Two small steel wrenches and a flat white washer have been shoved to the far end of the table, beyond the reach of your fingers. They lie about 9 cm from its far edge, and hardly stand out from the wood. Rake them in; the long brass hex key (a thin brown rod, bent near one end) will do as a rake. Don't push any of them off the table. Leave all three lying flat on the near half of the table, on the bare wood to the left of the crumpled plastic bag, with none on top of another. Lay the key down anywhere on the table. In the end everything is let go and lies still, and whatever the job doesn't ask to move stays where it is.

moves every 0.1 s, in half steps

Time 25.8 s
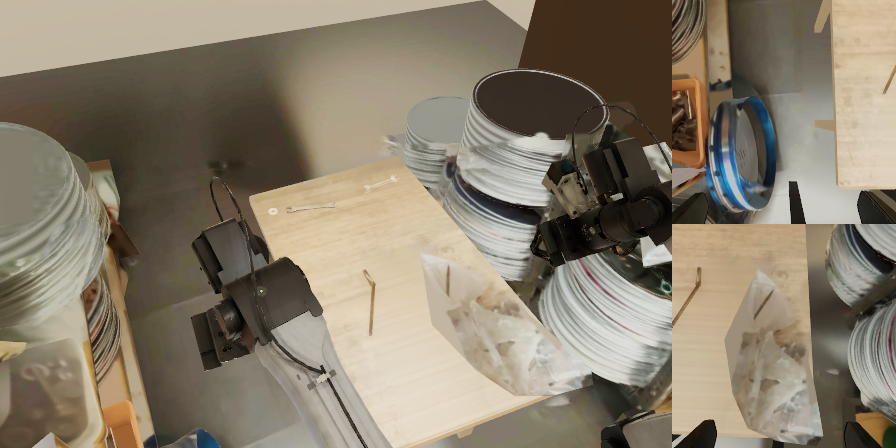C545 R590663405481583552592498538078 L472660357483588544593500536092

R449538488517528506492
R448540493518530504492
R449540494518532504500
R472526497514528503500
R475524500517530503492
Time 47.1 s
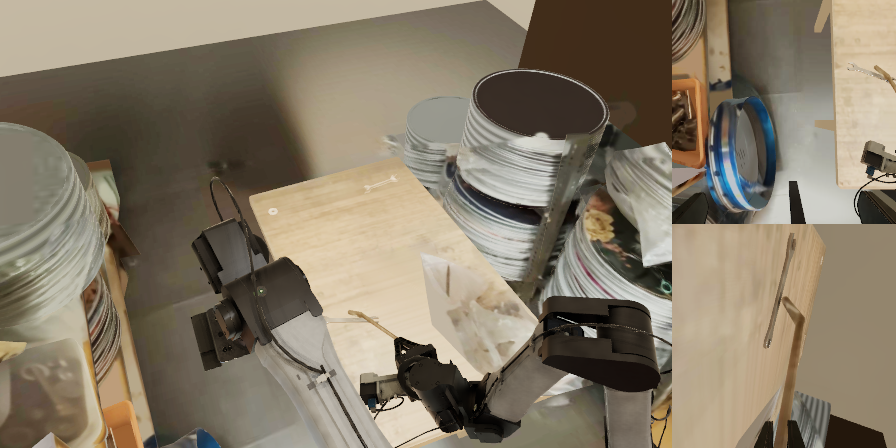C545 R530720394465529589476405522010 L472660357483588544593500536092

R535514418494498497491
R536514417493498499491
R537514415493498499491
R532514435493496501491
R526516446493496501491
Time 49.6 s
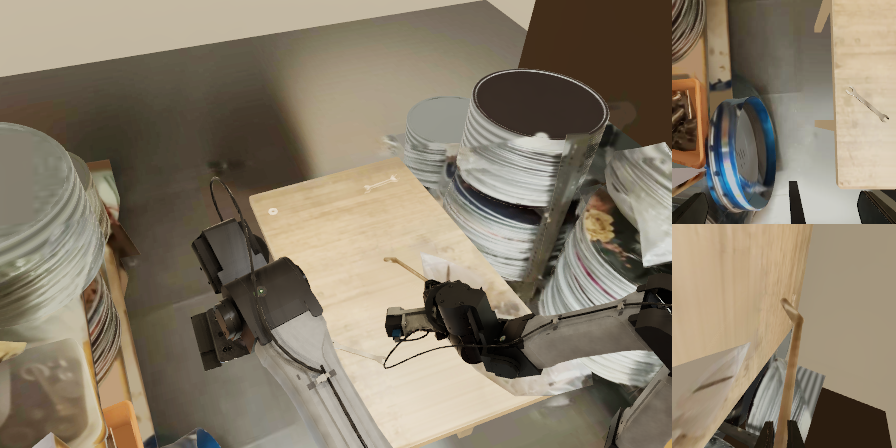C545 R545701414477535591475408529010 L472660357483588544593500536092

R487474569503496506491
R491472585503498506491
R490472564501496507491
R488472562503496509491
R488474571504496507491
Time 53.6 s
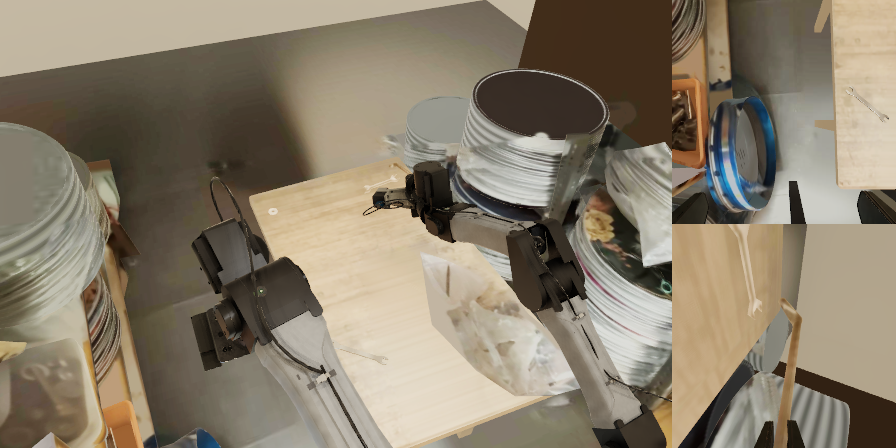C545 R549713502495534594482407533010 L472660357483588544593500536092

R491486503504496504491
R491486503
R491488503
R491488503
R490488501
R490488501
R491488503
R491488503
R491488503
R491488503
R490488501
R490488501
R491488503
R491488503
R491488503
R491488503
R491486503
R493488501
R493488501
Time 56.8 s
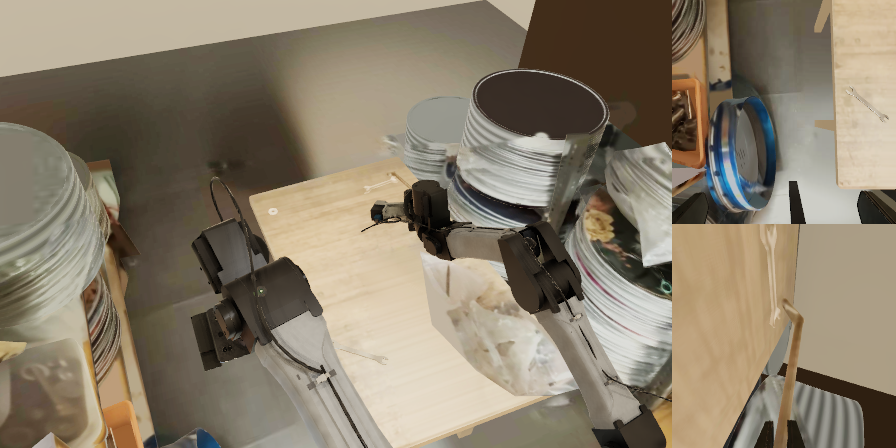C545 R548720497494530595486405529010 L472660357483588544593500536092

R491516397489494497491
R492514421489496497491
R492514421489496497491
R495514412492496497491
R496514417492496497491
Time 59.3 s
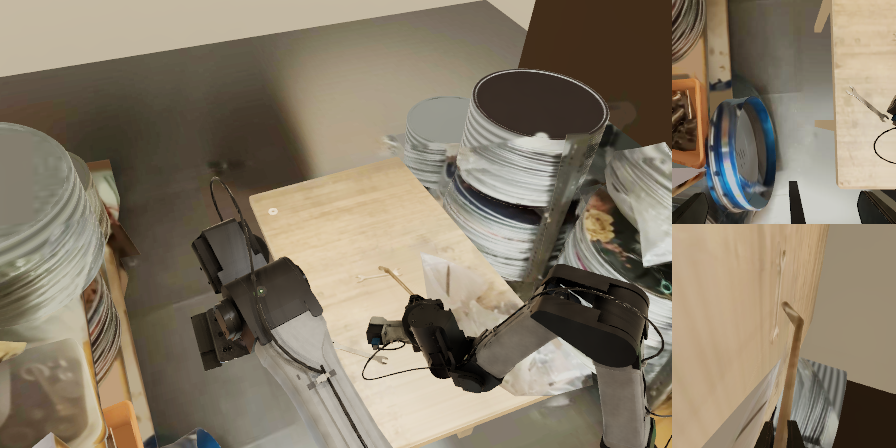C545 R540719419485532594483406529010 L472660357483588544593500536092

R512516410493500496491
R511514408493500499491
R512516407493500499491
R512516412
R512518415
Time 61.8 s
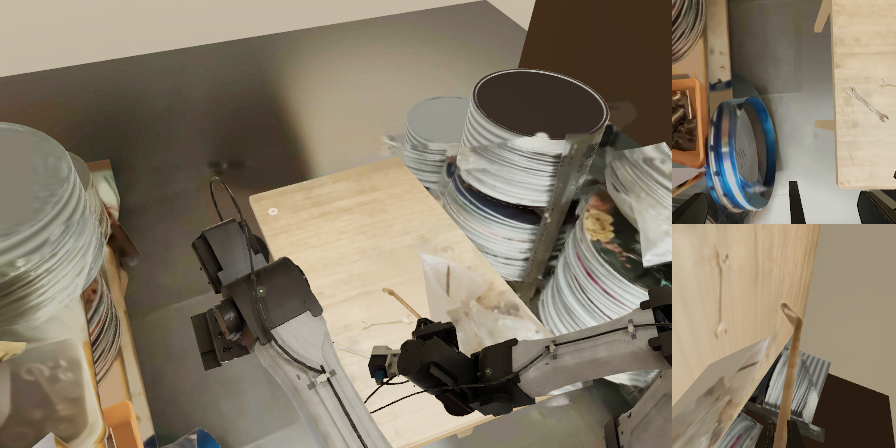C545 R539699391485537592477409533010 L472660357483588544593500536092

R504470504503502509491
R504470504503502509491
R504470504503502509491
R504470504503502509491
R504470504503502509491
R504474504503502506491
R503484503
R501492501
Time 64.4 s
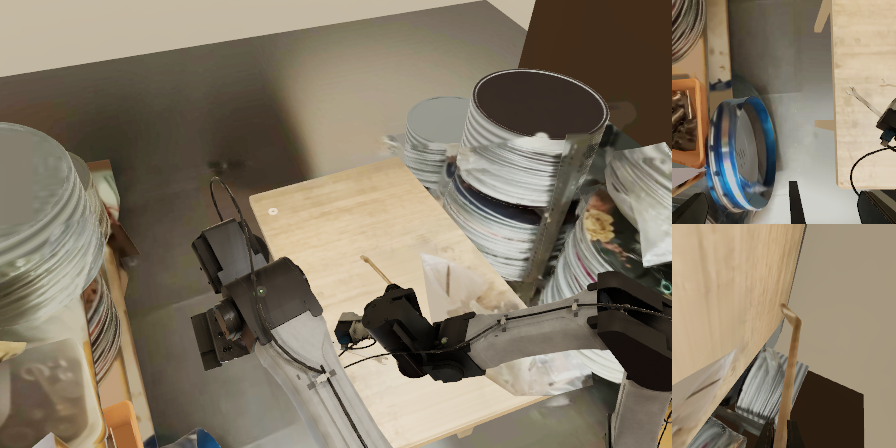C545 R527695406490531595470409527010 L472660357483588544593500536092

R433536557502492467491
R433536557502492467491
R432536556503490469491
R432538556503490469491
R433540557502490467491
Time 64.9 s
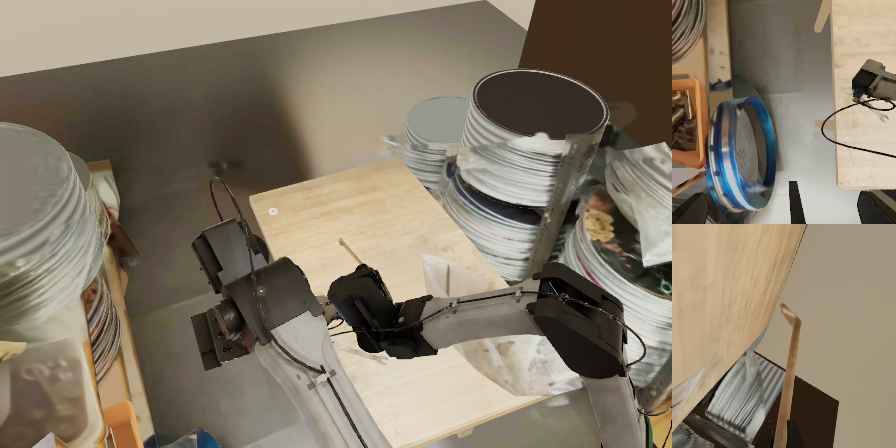C545 R514696419494528596456413522010 L472660357483588544593500536092

R433542557502492467491
R433548557502492467491
R435554556502492467491
R442560549500492469491
R447574543499492470491
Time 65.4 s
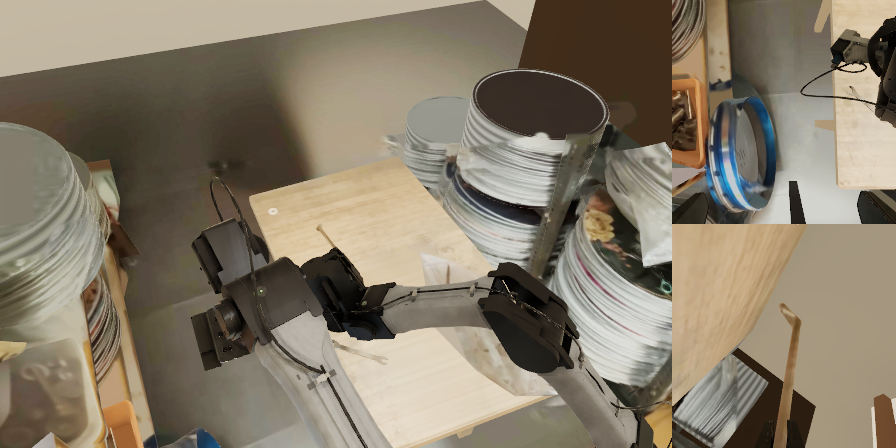C545 R501699432497524597443420518010 L472660357483588544593500536092

R449586542497492475491
R462582529496492479491
R467590524496492482491
R470586521496494484491
R469582520497494489491
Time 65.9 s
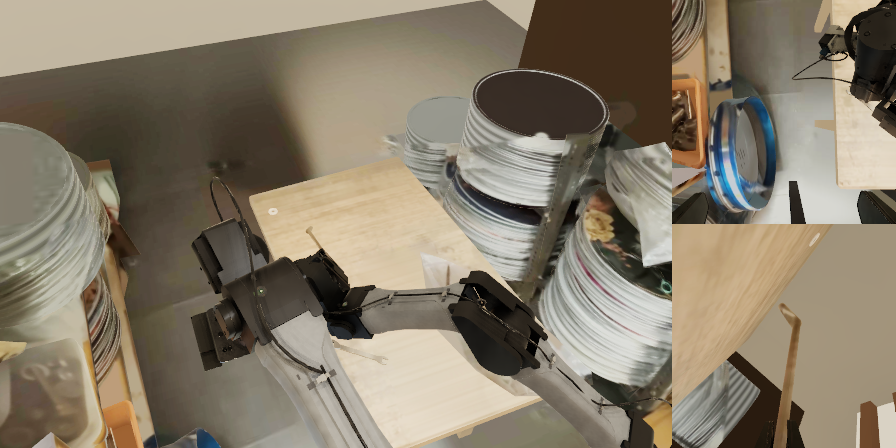C545 R493709440498523597435426516009 L472660357483588544593500536092

R476582513496494490491
R483578506496494490491
R486570503496494493491
R486564503497494494491
R489560503496494496491
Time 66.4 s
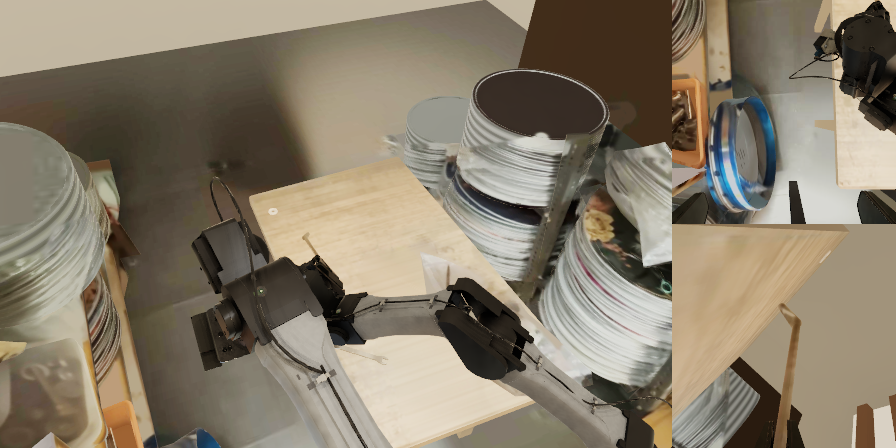C545 R492715442498523597433427516009 L472660357483588544593500536092

R490556501496494496491
R492556500496494496491
R493558499496494496491
R493562499494494494491
R494562497494494494491
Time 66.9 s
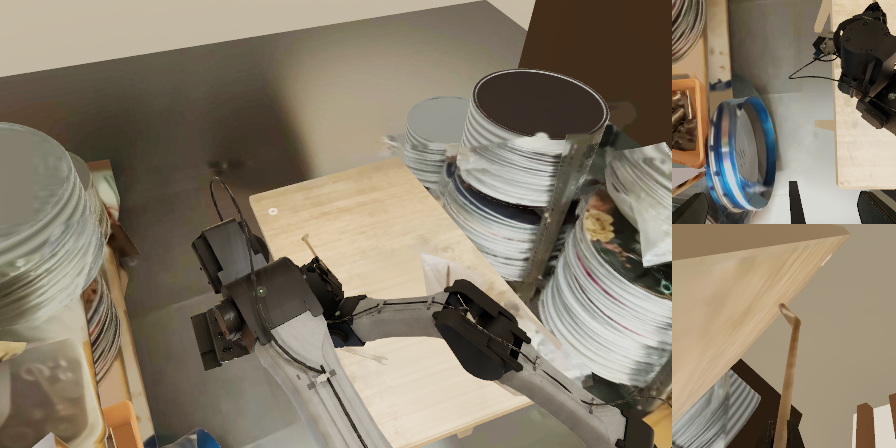C545 R491717442498522598434427515009 L472660357483588544593500536092

R494560497494494494491
R496560496493494493491
R496558496494494491540
R496558496494494491540
R496558496494494491540
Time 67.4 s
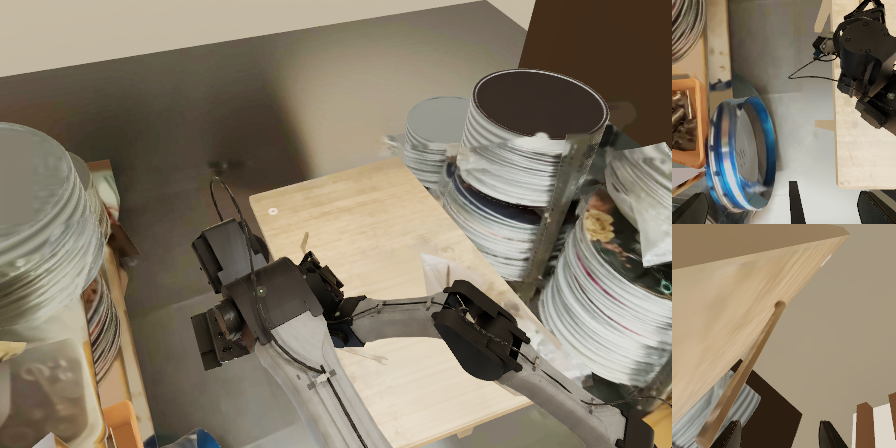C545 R491717442498522598434427515052 L472660357483588544593500536092

R496558496493494493537
R496558496493494493529
R496558496493494493511
R496556496493494493500
R496556496494494494500
R496558496494496494500
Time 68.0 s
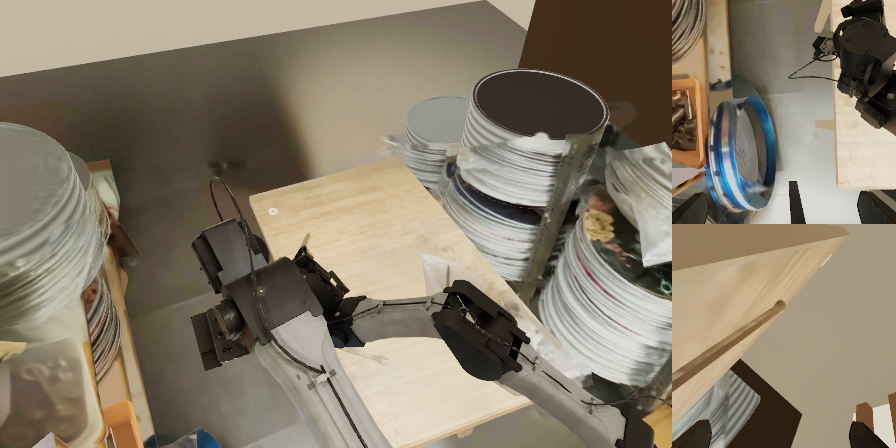C545 R491717442498522598434427515084 L472660357483588544593500536092

R496558496493494493500
R496558496493494493500
R496556496493494493500
R496556496493494493500
R496556496493494493500
R496556496493494493500
R496556496493494493500
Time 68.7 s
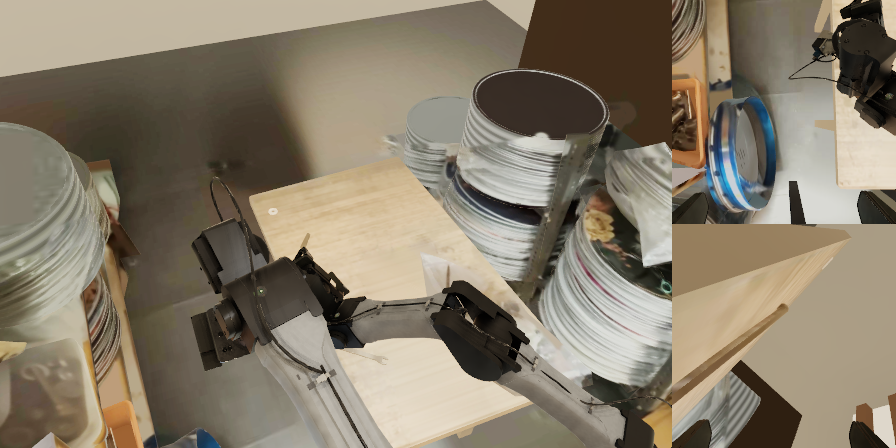C545 R491718442498522598433427515084 L472660357483588544593500536092

R496550496494496494500
R499546496494496494500
R501546496494498494500
R500546494494496494500
R501546496494498494500
R503516494492498497500
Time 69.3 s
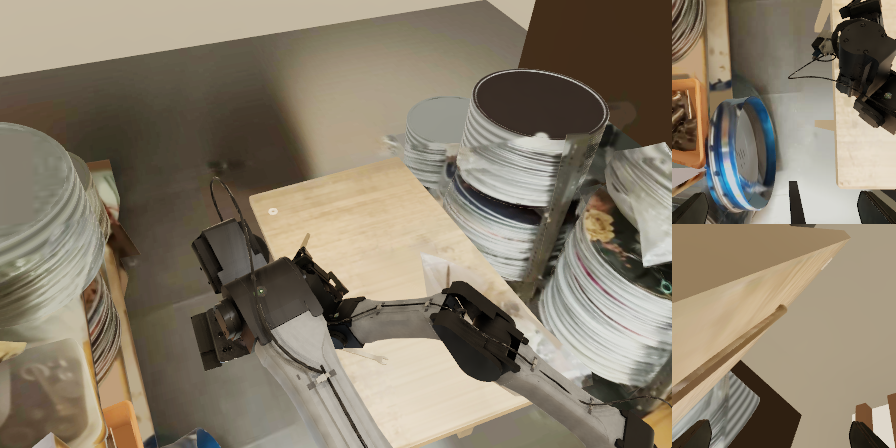C545 R490718443498522598433427515084 L472660357483588544593500536092

R501486493489498500500
R503480494491500503500
R501446496493500510500
R499416496493500516500
R496390499496502521500
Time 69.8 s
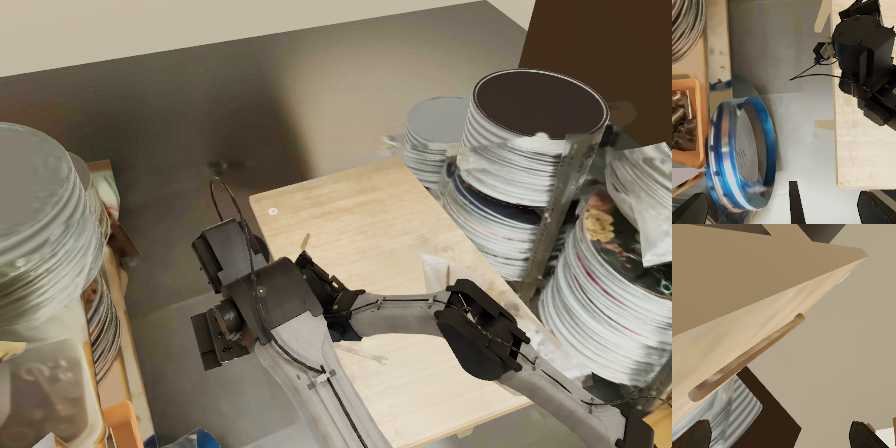C545 R491721442499531595428433521084 L472660357483588544593500536092

R511366494496506532500
R528350489494508542500
R537352486494508545500
R555380479491510545500
R571424469487510541500
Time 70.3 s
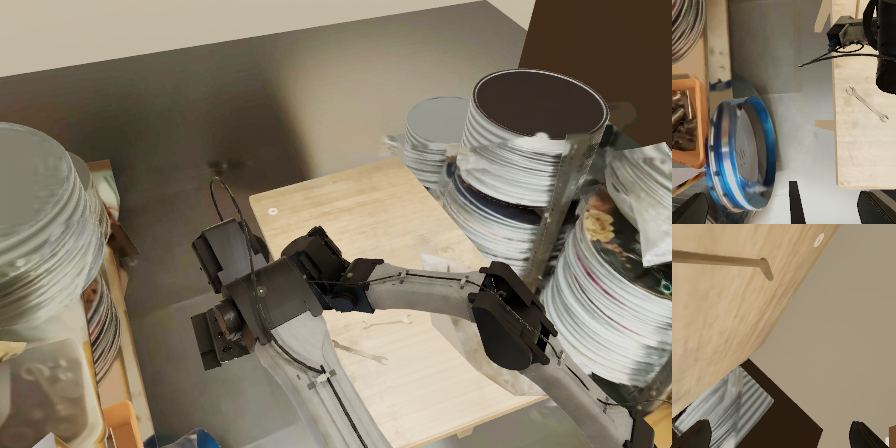C545 R496702440498537593439426528084 L472660357483588544593500536092

R575458465483510537500
R578466465481510535500
R579458464481510538500
R577452464483510539500
R577448464484510541500
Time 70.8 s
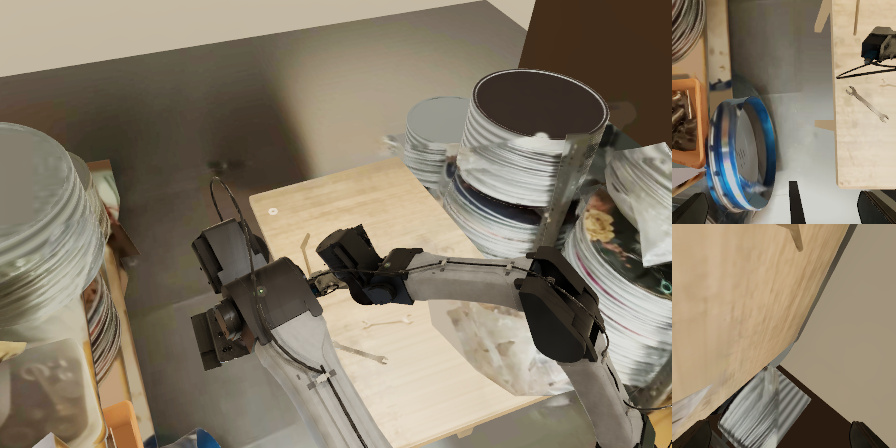C545 R514699433496550587455422543084 L472660357483588544593500536092

R578452460481510541500
R577460461480508537500
R577464461480508537500
R578466460478510538500
R571472458481508535500
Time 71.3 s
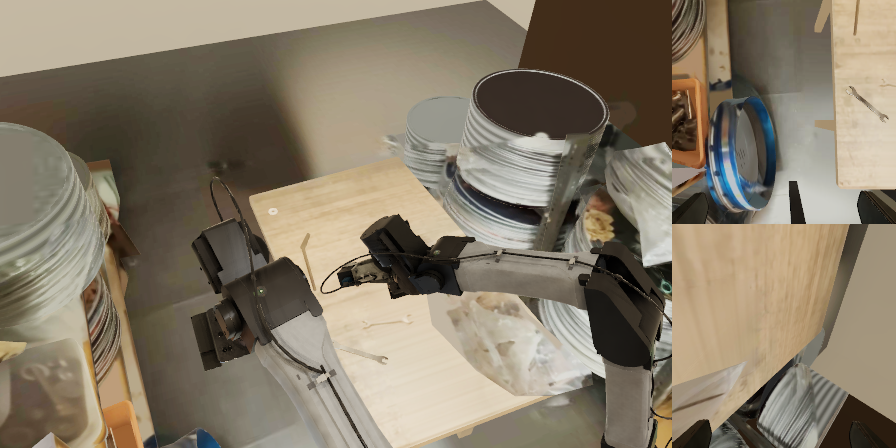C545 R530694427492560580472422556084 L472660357483588544593500536092

R567472460478510538500 L506514520507502501492
R567478457474510542500 L511526537513502504492
R560482461474510542500 L521544552516504504487
R550486465476510541500 L526548555517502503491
R537490466477508537500 L525544548517500503495
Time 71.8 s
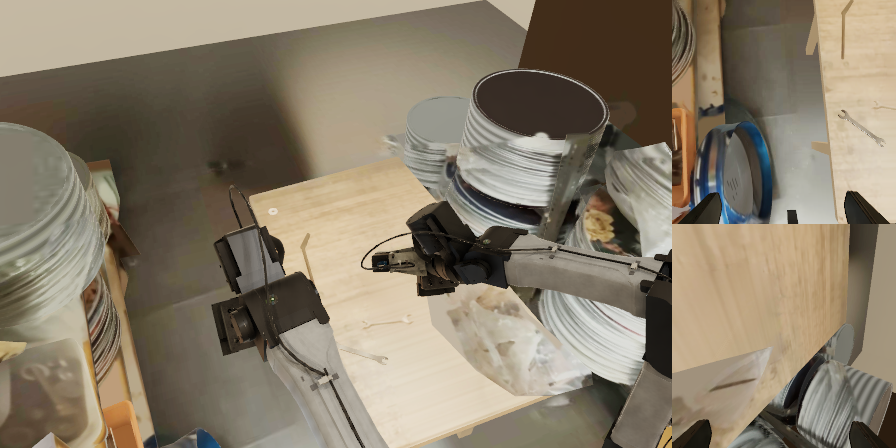C545 R542691423484568571493427568084 L474666368482581555595499532076

R533496468476506532500 L524546547517498503491
R530496468477506531500 L522548551518498504491
R530494468479506532500 L522550554518498504495
R530494468479506532500 L522554554518498504491
R530496468477506534500 L521554552517498506491
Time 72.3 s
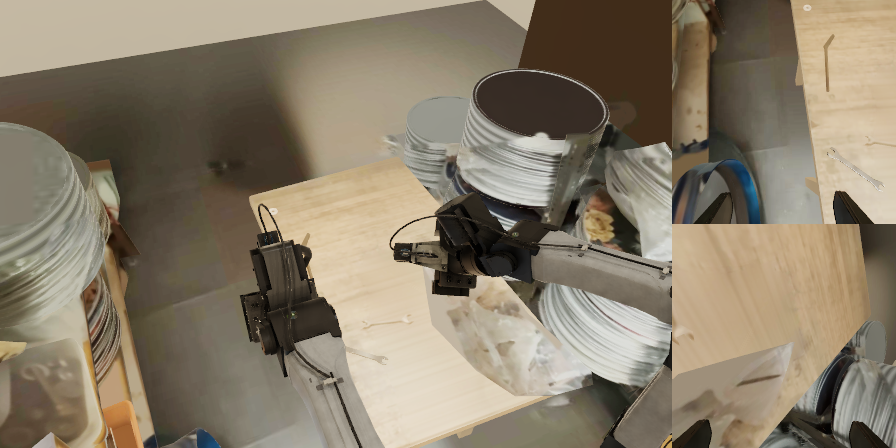C545 R548691420477574564507436577084 L478675381481571567596498529063

R529496466476506532500 L521554552517500506500
R527498465476506532500 L519556554517500506491
R526496466476506532500 L519566557516500504491
R526496466477506531500 L521574555511498503500
R524498465477506531500 L521576555510498504491
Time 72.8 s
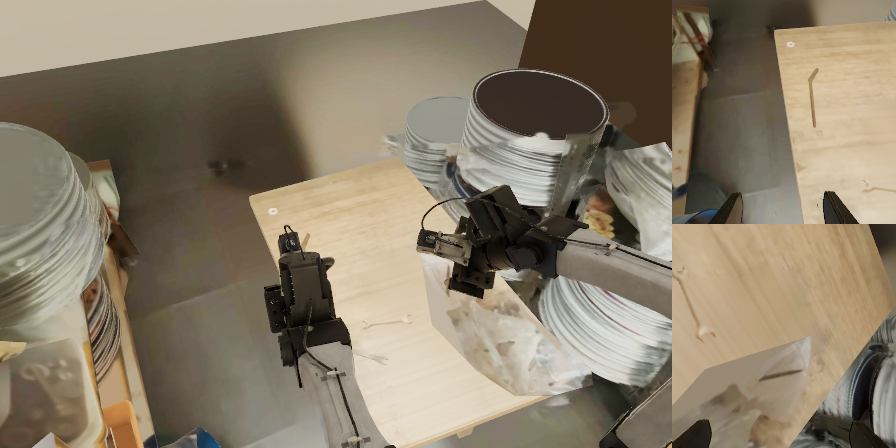C545 R555690418467577554523451584084 L483684397479555581597498526048

R524498462476504532500 L519572557513498504491
R524498462476504532500 L518570555513500504500
R524498462476504532500 L518576552510500504491
R523498461474504534500 L518576552508500506491
R522498462476504532500 L518574547506498503500
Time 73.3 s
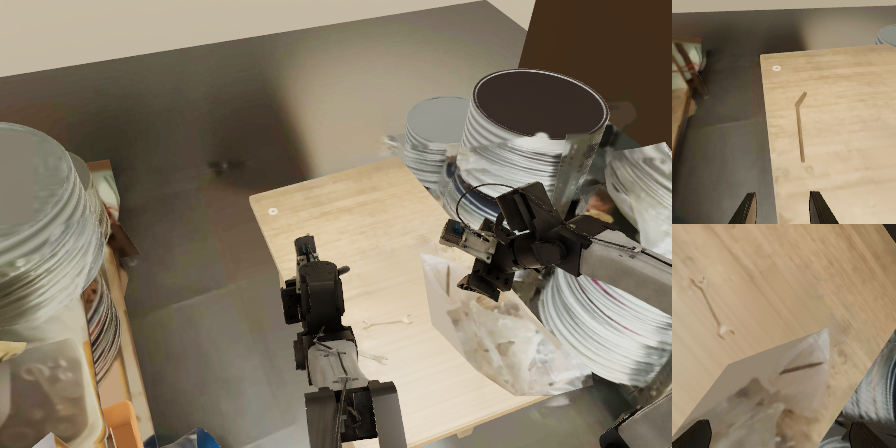C545 R561691416458578547534466588084 L486694410479542588597499523034

R519496462476504532500 L517574543503498503500
R516496462479502530500 L514566537501498501500
R514496463480502528500 L511560531500498503500
R510498465483502525500 L510548527
R503498469487500518500 L507528518
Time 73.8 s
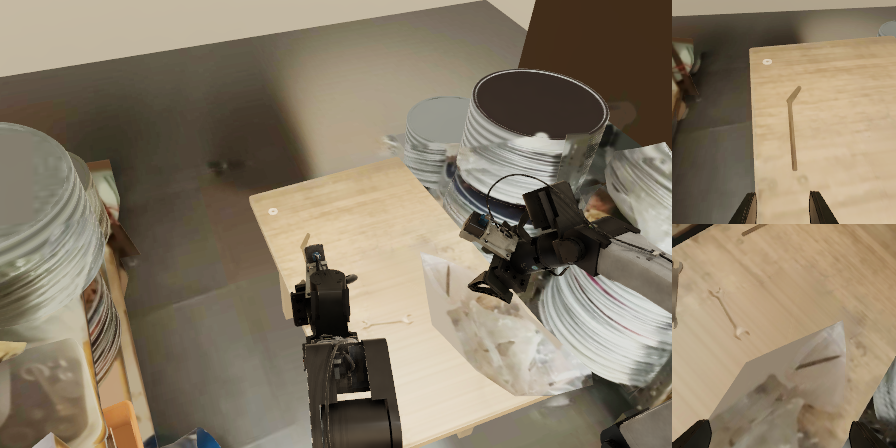C545 R565690413447575539542483589084 L489707419480540589597500522034

R503498469489500517500 L506516520504498501500
R507498470489500517500 L504504524507498501500
R512498472489500517500 L505510523
R509498472489500517500 L505510523
R506498472490500515500 L507502524507498501500
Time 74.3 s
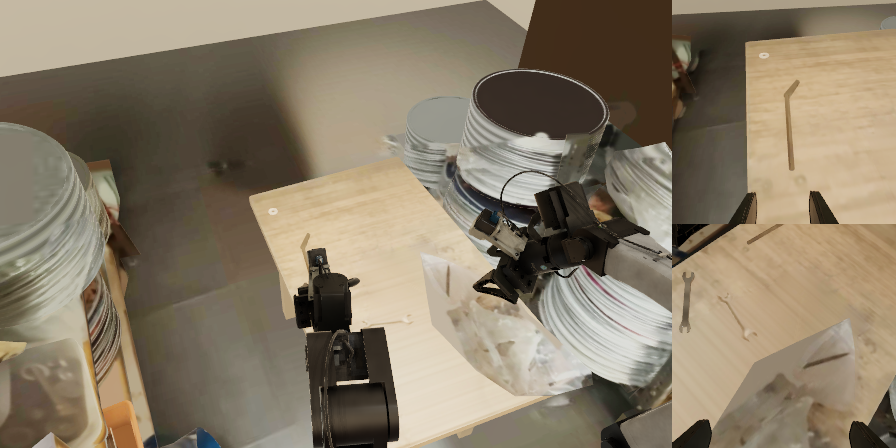C545 R568690412442573536545491589084 L490711421479539590597500522034

R504500470489500514500 L505500525507498501500
R504498470489500514500 L505504523
R504498473491500511500 L504502521
R500498475493500510500 L503496517
R499498476496498507500 L503492514506498500500
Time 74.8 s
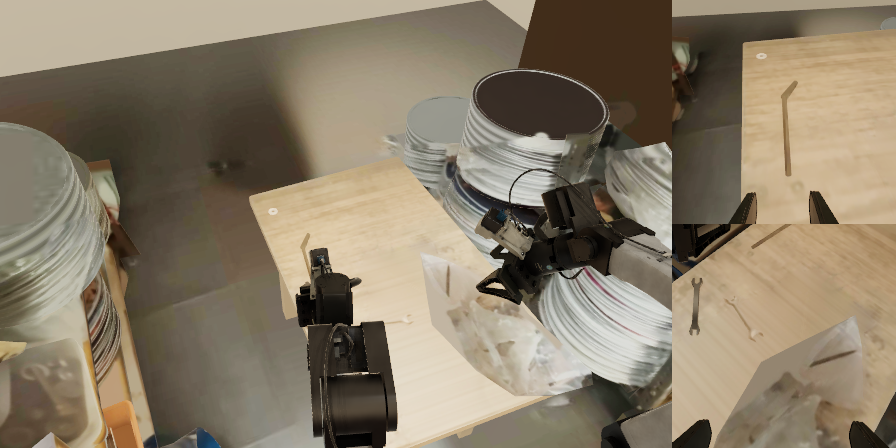C545 R569690411440572534546497589084 L491713423479539590597500522034

R499500476496498507500 L501490513506498500500
R500500477497498506500 L503494511
R500500477 L503494511
R499500479 L503494511
R499500479 L503494511
R502500479 L503494511
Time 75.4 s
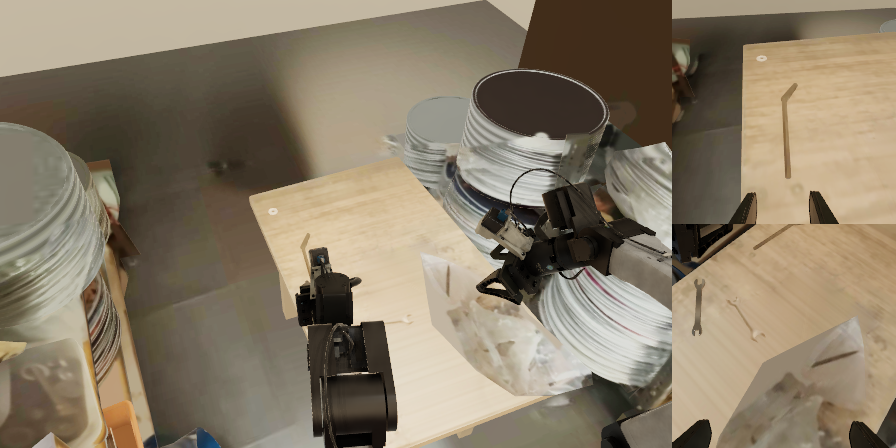C545 R568690411439572534546498589084 L491712423479538590597500522034

R500500480 L503494511
R499500479 L501496507
R499500479 L499496504
R499500479
R499500479
R499500479
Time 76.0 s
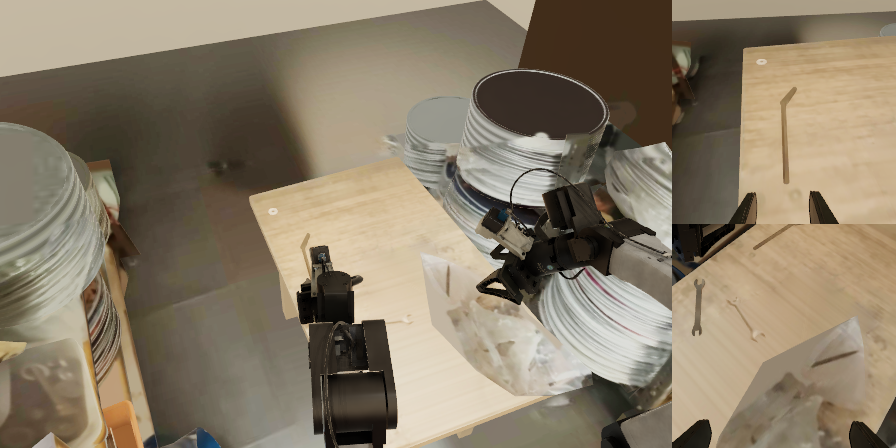C545 R569690411439572533546498589084 L491712424479537590597500523034

R499500479
R500498483
R499500490
R499502493
R499504496
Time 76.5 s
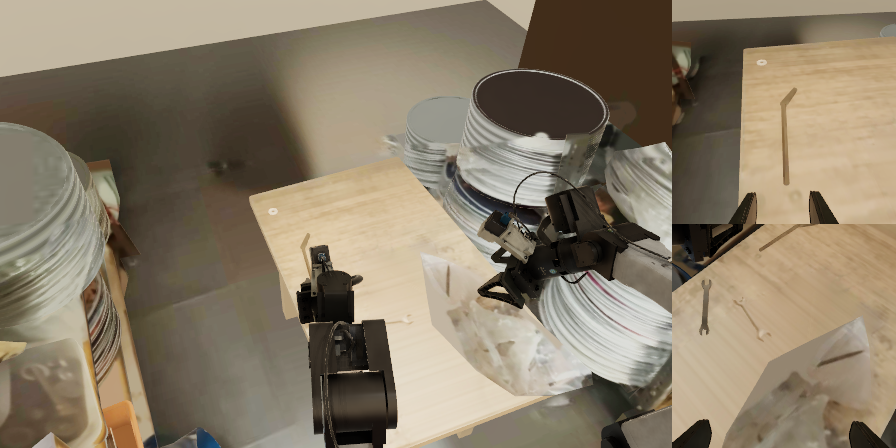C545 R569690409438571533545499589084 L491712424479537591597500523034

R500502497
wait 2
L494518517497498500500
L488534537
L483552551493496499500
L477560554490496499500
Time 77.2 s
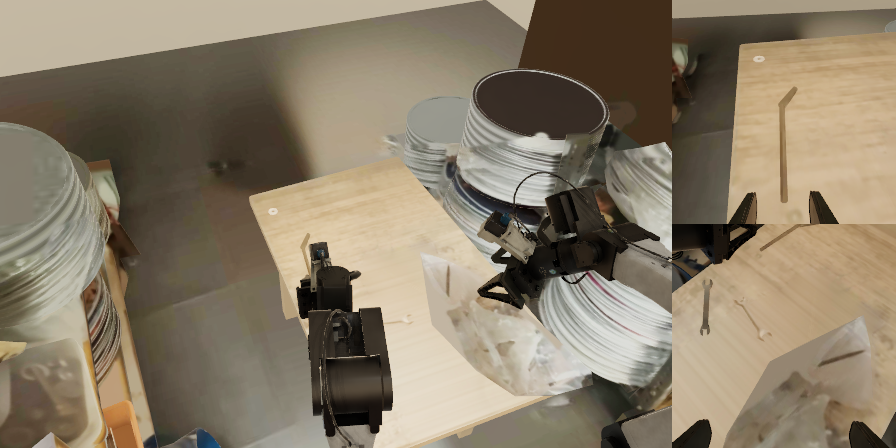C545 R568690409437571533545499589084 L490717431478538590597500524034

L477546542492496497500
L480550531493496499500
L479552521493496499500
L481552515493496499500
L483546506496496499500
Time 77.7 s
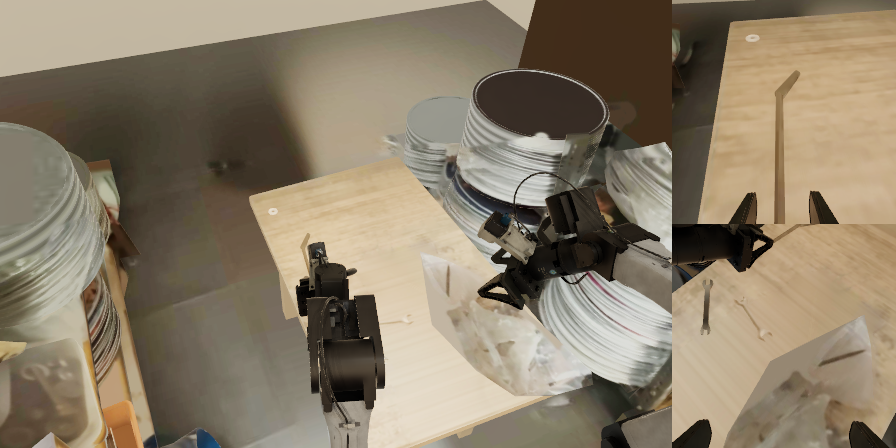C545 R569690409437571533545499589084 L489727438478542588597500524034

L484534501
L484528498
L486528497
L484520496
L486526494
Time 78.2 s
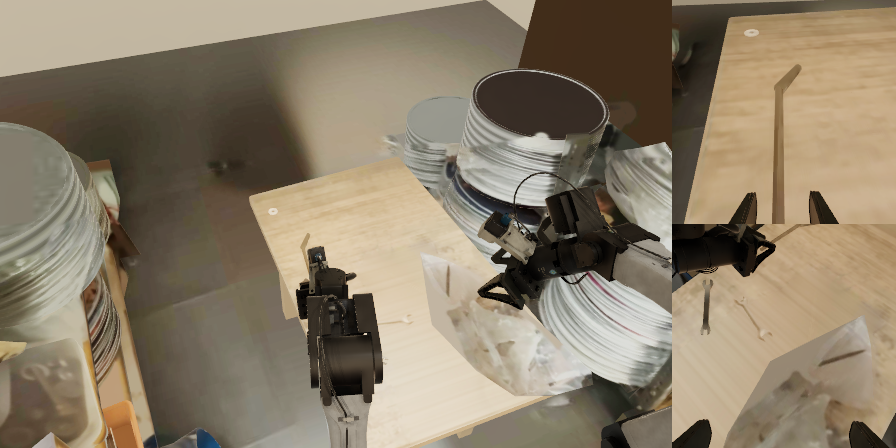C545 R569690409437571533545499589084 L489731439478540589597500525034

L486532491
L486538491494498500500
L487544487493498499500
L489544486490498499500
L489544483490498499500
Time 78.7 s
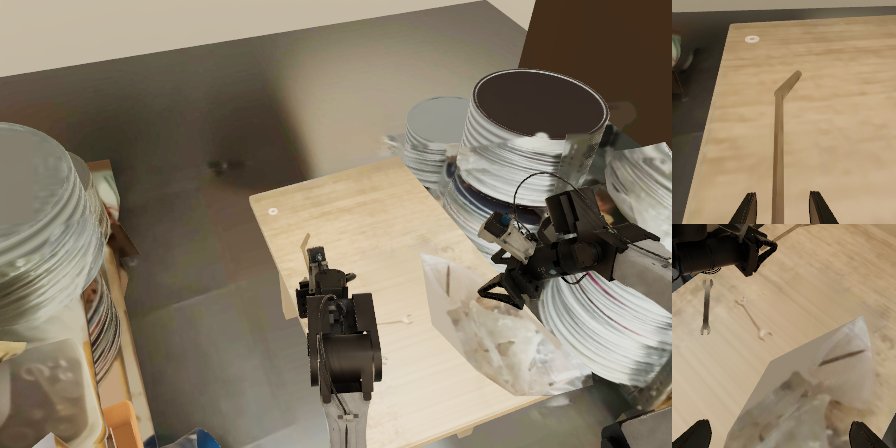C545 R569690409437571533545499589084 L489731441477538590597499525034

L489542483487498498500
L487544482487498498500
L489542483487498498500
L487542482487498498466
L487542482487498498466
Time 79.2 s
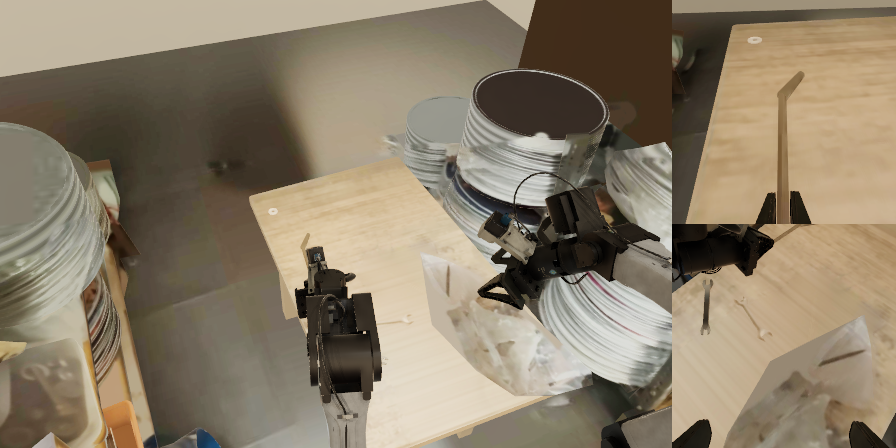C545 R569690409437571533545499589084 L488731441476537590597499526011

L493542482487500498489
L493542482487500498490
L493542482487500498490
L493542482487500498490
L493542482487500498490
L494542483487500498490
L494540483489500497490
L494538483490500499490
L493538484490498499490
L494538483489498497490
L493540482489500497490
L494538483490500499490
L492516486490498499490
L489496489490498499490
L486458494492496497490
L484424498493496499490
L476394510499494499490
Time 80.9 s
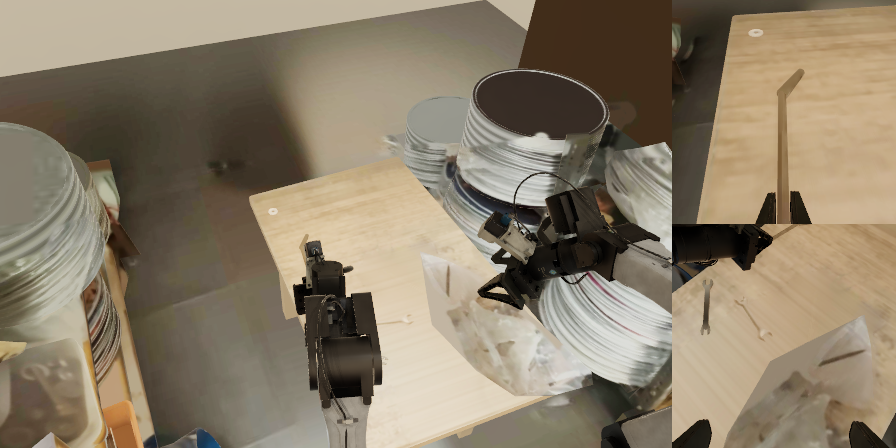C545 R569690409437571533545499589084 L487729440477545586597500526011

L472368525508494500490
L459370549516492499490
L450370569523490500490
L453372577527492502490
L453408577523492500490
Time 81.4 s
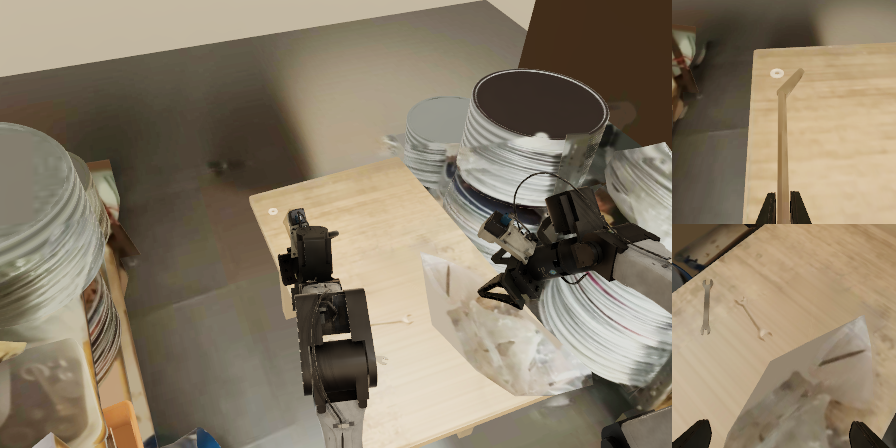C545 R569690409437571533545499589084 L478715449473545585595499531011

L454454573516492499490
L453476569513492499490
L451472570513492499490
L450458575516492499490
L453446575517494500490
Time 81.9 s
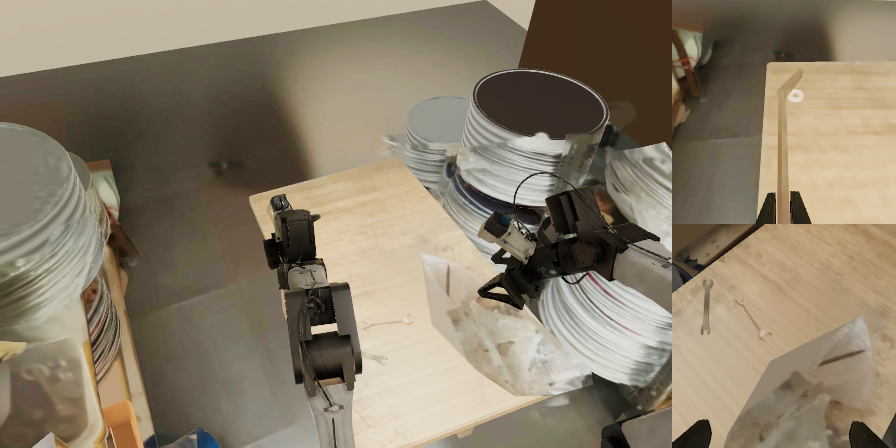C545 R569690409437571533545499589084 L470719461469546584593497536011

L470442549517496500490
L481460535516498502490
L490474530514498500490
L491484528513498502490
L491484523513498502490
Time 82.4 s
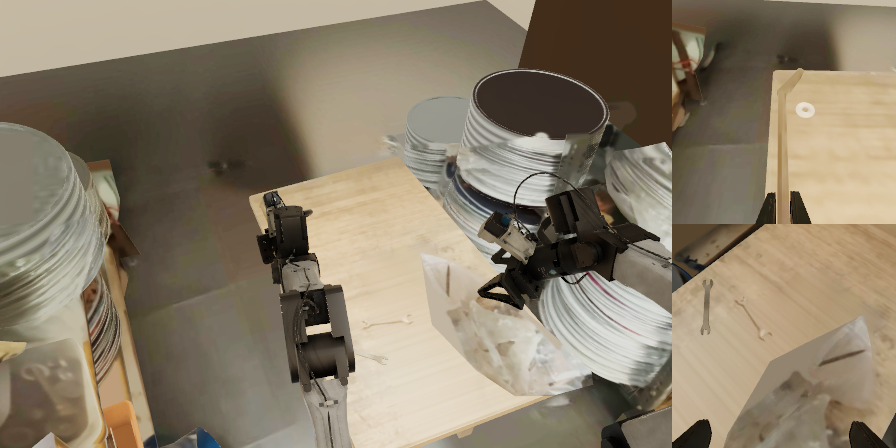C545 R569690409437571533545499589084 L465723467468545583592496538011

L491474520513498502490
L493460518516498502490
L493452518517500503490
L494452517517500503490
L494460517516500504490
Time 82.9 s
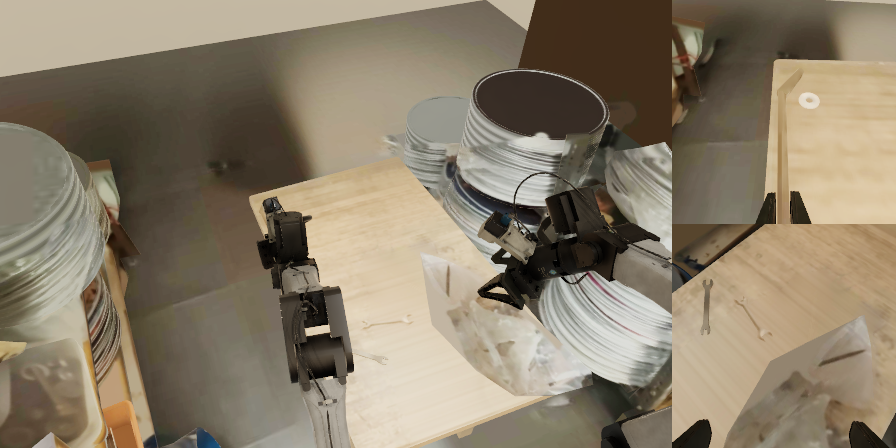C545 R569690409437571533545499589084 L464727468468544584592496538011

L496466516514500503490
L497464514513500502490
L497458514513500502490
L497448514514500503490
L497448514514500503490
L497448514514500503490
L497448514514500503490
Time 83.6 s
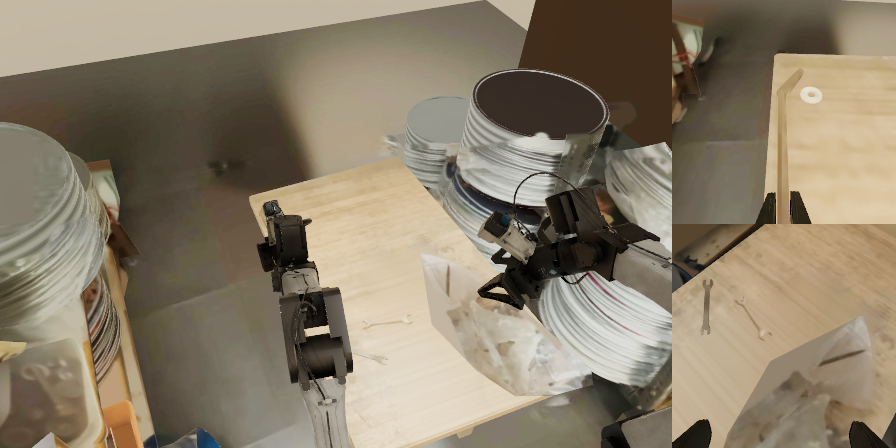C545 R569690409437571533545499589084 L464729468467544584592496538011

L497448514514500503490
L497454511511500503490
L499460510508500503490
L499466507507500501490
L500468506507500501490
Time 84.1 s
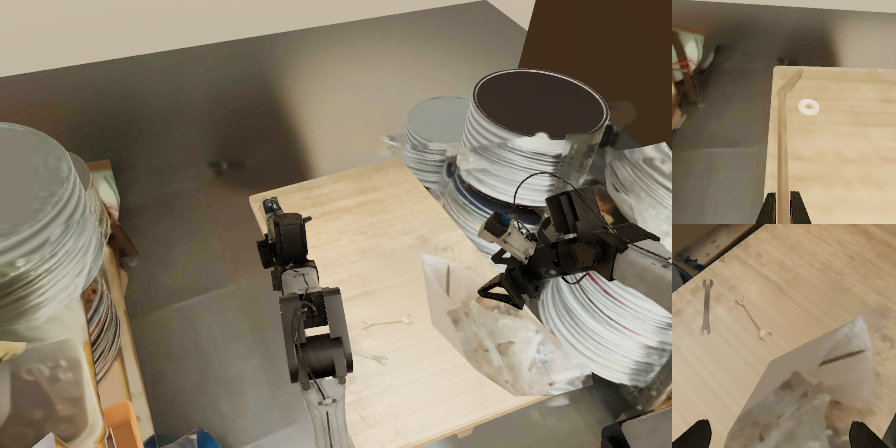C545 R569690409437571533545499589084 L464727469467541585592495538011

L500470506
L500470506
L499472504
L499472504
L499472504
L499472504
L499472504
L500474506
L500474503
L500476503
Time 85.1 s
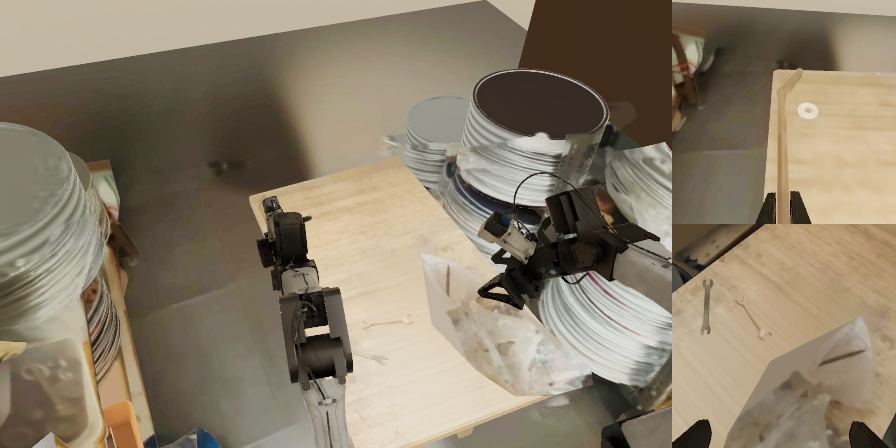C545 R569690409437571533545499589084 L464726470467540585592495538011

L500478503
L500478503
L500478503
L500478503
L500478503
L501498501500500503509
L501516501496502504500
L501536499493502507500
L501556499489502508500
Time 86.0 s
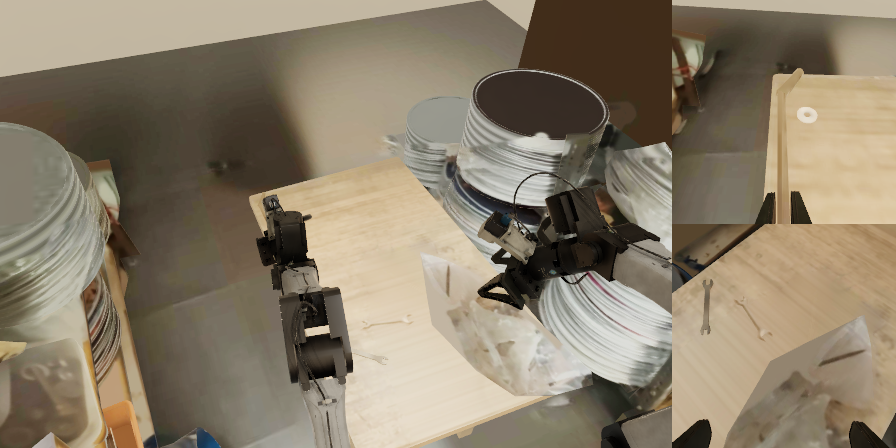C545 R569690409437571533545499589084 L464725470467539586592495538011

L501576496486502508500
L503588494483502508500
L509568494484514507500
L513536499487524507500
L517522503489538506500
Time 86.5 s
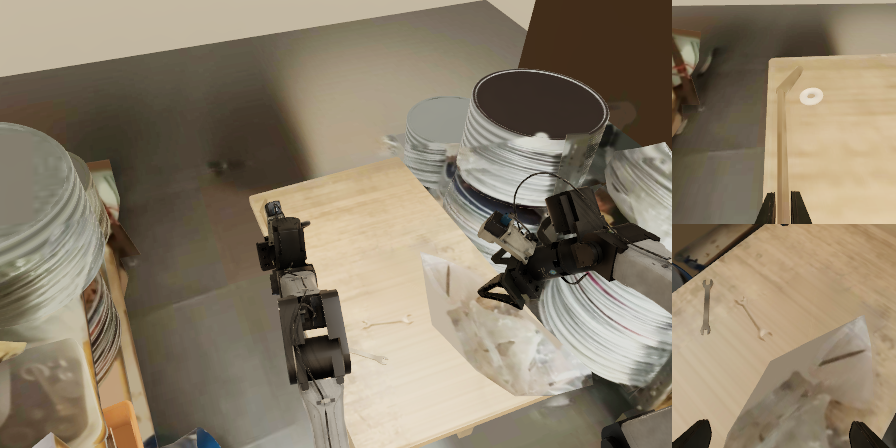C545 R569690409437571533545499589084 L464730470470542586594501533011

L524522504489550503500
L530524504490556501500
L538528505491560503500
L547536502491562503500
L551550498491564503500
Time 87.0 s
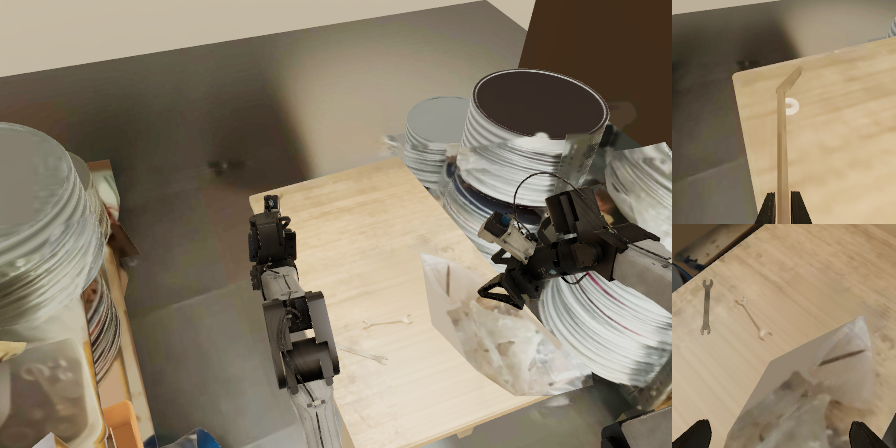C545 R569690409437571532545499589084 L465728472495543590600503504011

L557558489490564501500
L560556483490564501500
L567544476490562501500
L575534471493564501500
L584526462494564503500
